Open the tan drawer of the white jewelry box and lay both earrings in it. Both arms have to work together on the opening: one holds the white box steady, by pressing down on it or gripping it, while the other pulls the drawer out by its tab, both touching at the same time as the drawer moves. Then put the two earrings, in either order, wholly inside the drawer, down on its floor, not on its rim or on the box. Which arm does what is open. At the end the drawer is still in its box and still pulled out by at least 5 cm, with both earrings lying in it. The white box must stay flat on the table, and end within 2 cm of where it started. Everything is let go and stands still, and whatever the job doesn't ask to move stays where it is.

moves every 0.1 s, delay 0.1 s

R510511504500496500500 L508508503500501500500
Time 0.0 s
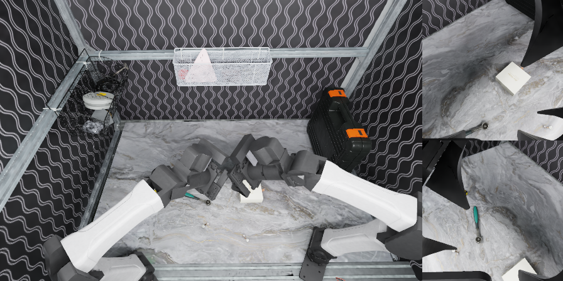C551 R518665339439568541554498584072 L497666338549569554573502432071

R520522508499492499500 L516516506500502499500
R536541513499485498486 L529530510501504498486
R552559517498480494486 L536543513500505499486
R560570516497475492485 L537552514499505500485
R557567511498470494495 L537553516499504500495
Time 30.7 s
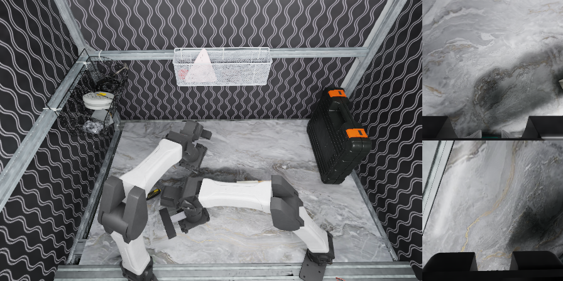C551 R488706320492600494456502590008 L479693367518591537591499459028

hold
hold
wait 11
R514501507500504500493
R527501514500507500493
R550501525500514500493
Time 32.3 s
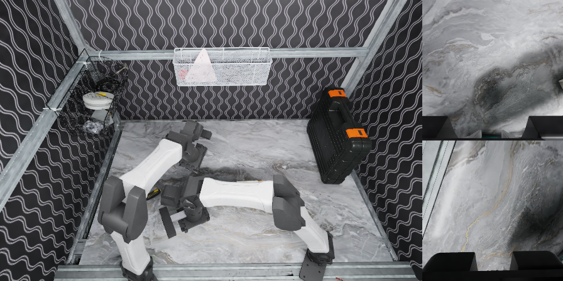C551 R492707321493600494458503591008 L479693367518591537591499459028

R562498535501519502493
R567496540502522503493
R566497541503523504493
R564500540503522504493
R566502539503522502493
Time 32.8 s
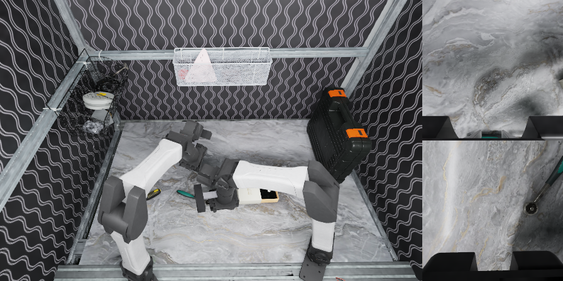C551 R518705334492600495484503599008 L479693367518591537591499459028

R564503537502520501493
R562503535502518501493
R553503529502514501493
R546504524502511500493
R530509516501505500493
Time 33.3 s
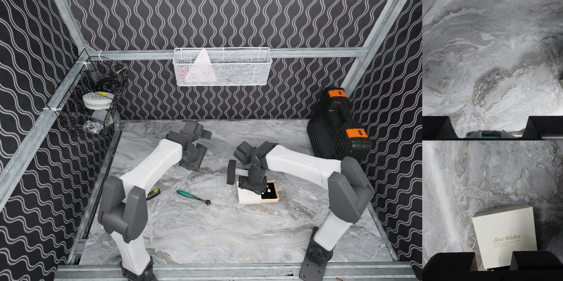C551 R547705349490599500518502598008 L479693367518591537591499459028

R518515509501502500493
R508520504
R504522502
R501522502
R500523502
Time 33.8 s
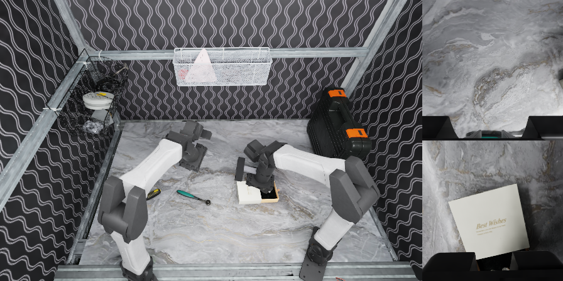C551 R551710351489599501520501598008 L479693367518591537591499459028

R501518502
R501514502
R501511501
R502510500
R503510498
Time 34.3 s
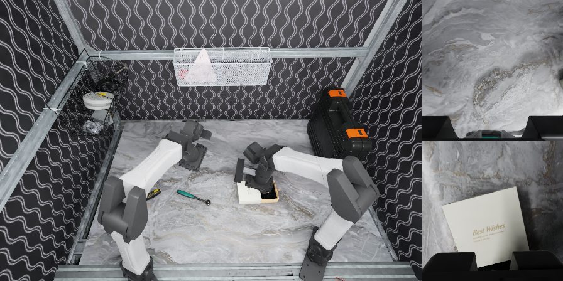C551 R550712352488599503520499598008 L479693367518591537591499459028

R504510498498498498493
R504508497
R503505499
R501501500
hold
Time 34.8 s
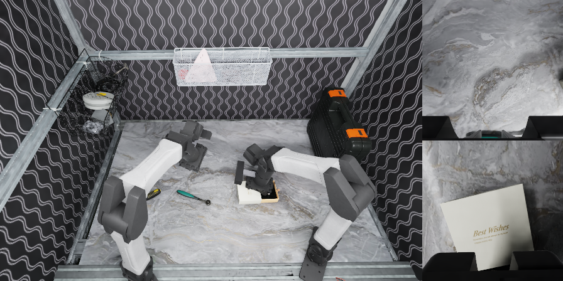C551 R551714351489599501519501598008 L479693367518591537591499459028

hold
hold
R500500500500500500514
R500500500500500500513
R500500500500500500512
hold
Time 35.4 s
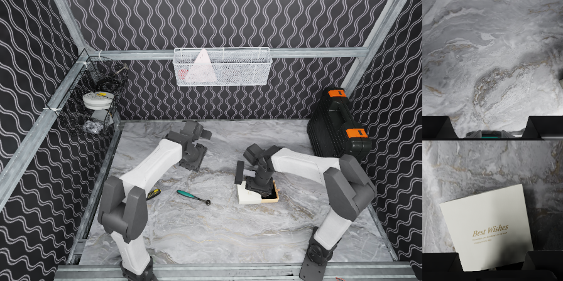C551 R551714351489599501518501598020 L479693367518591537591499459028

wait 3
R500488500
R500476500
R504457494502507503500
R506440490504514506500
R511439483506521508500
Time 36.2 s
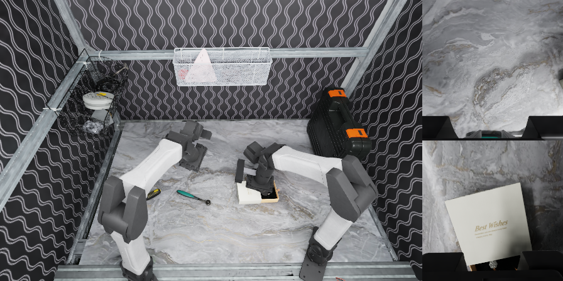C551 R552709351489599501520501598019 L479693367518591537591499459028

R513446479506526509500
R512463478503524507500
R510476480501520505500
R507488485498514503500
R506495489498509501500
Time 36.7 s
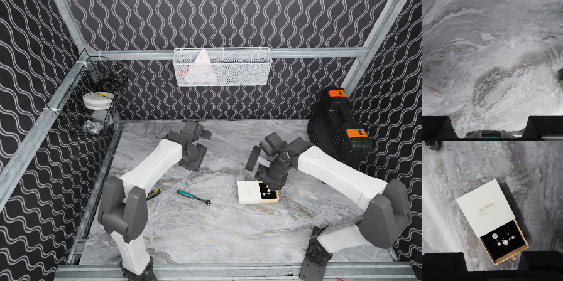C551 R555692346480597515545496589019 L479693367518591537591499459028

R505497492498505500500
R503497494499503500500
R503496495
R503496495
R502496496
